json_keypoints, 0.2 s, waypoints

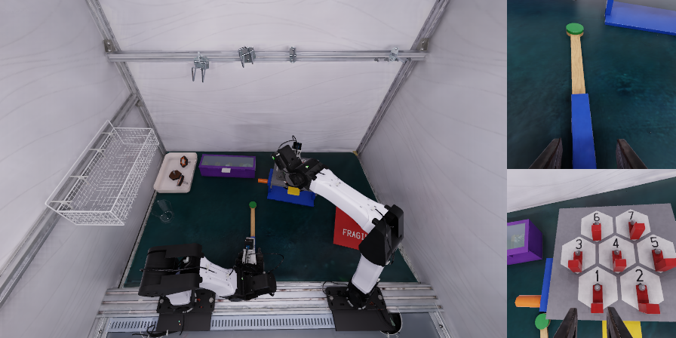R 406 -89 254, 71 -10 -69, -23 -97 -9, 25. L 164 64 45, 88 -16 -45, -13 -99 10, 41. Camera -133 64 887, 66 -1 -75, -2 -100 0
{"right": {"points": [320.6, -76.4, 337.2, 411.5, -66.8, 256.2, 401.2, -110.3, 252.0]}, "left": {"points": [59.1, 82.5, 99.9, 160.5, 33.4, 48.3, 168.2, 94.1, 42.4]}}

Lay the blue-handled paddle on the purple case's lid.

{"right": {"points": [320.9, -80.1, 339.1, 411.4, -65.4, 258.5, 403.5, -109.4, 254.1]}, "left": {"points": [62.7, 80.6, 96.9, 164.4, 32.9, 44.5, 171.7, 94.3, 39.4]}}
